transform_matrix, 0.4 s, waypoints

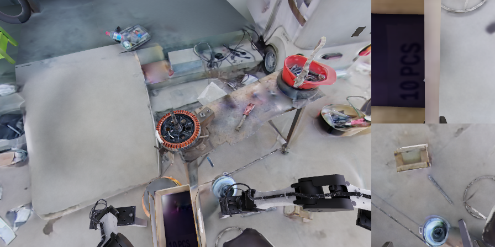R -102 -742 692, -6 -25 -97, -84 54 -9, 65. L -210 23 440, 11 -32 -94, -99 -10 -8, 6. Camera -96 -50 1529, 52 -3 -86, -9 -100 -2
right matrix: -0.543 -0.837 -0.062 -0.102 -0.804 0.540 -0.249 -0.742 0.242 -0.086 -0.966 0.692; gripper: 0.065
left matrix: 0.071 -0.992 0.106 -0.210 -0.943 -0.101 -0.316 0.023 0.324 -0.078 -0.943 0.440; gripper: 0.006

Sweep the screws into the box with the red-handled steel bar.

right gripper: 0.066
left matrix: 0.163 -0.959 0.233 -0.140 -0.961 -0.207 -0.181 0.061 0.222 -0.195 -0.955 0.402; gripper: 0.000
